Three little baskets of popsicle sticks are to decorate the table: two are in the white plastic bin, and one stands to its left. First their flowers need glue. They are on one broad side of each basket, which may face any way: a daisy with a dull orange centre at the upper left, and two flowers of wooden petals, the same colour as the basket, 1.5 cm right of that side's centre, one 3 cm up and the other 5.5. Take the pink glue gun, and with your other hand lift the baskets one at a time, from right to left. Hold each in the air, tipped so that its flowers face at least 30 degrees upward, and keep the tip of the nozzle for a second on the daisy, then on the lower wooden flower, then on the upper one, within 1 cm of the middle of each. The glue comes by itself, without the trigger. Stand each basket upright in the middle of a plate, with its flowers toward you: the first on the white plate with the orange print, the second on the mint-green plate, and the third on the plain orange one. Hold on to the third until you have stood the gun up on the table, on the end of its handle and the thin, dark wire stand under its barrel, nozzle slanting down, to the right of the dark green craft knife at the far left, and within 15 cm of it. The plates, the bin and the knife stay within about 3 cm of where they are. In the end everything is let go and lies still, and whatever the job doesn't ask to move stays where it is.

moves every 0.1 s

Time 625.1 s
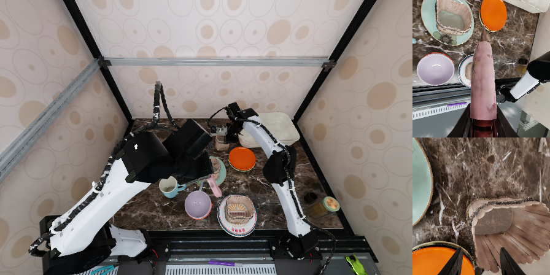C551 R528678392475595520507482598044 L501615308543585529587452512023

R495523500497499498460
R497514500498500499460
R499503500500500500478
R500497501
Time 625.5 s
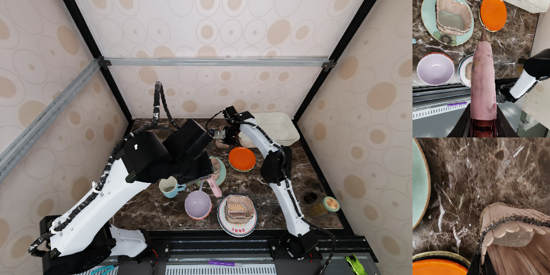C551 R527683391476596517507484599004 L501615308543585529587452512023

R501497501
R501497501
R501489500502501501498
R501480500503501502498
R497463502505506507498
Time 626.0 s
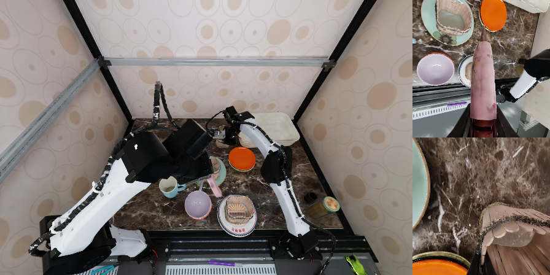C551 R527683391476596517507484598004 L501615308543585529587452512023

R493445503507511512498
R485428493504521520498
R477415483500529527498
R470415470493535533498
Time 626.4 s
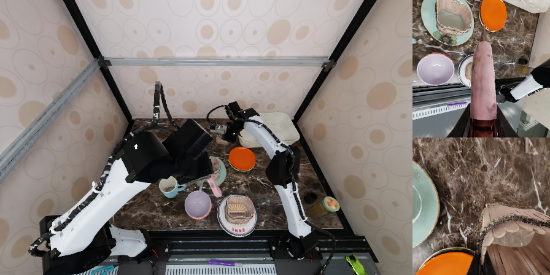C551 R526673390470593522525485596004 L501615308543585529587452512023

R465421464487538537498
R465429461480539538498
R467432463475540539498
R472432465471539538498
